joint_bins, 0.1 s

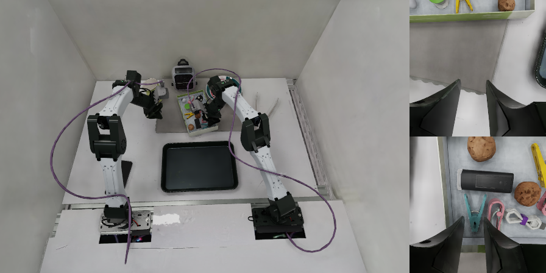R joints 23 153 147 -78 -33 -81, 453 -42 43, -16 53 -83, 96 27 -1, 26. L joints -5 126 110 -58 44 68, 467 185 110, 14 -69 -71, -98 -22 2, 32. Camera -160 4 969, 50 -2 -87, -3 -100 1

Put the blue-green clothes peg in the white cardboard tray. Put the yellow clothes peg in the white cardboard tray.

128 126 130 126 129 132 72 128 128 128 128 128 128 92
